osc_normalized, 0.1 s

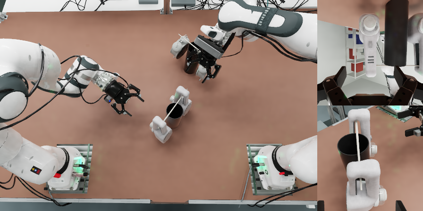R 352 -116 263, -54 47 -69, 68 73 -4, 89. L 227 146 190, -60 -76 -24, 79 -62 -1, 88. Camera -41 36 1041, 32 1 -95, -1 -100 -2

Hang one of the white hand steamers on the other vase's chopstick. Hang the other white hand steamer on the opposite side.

[0.001, 0.000, 0.002, 0.000, 0.000, 0.000, -1.00, -0.001, -0.004, 0.000, 0.000, 0.000, 0.000, -1.00]
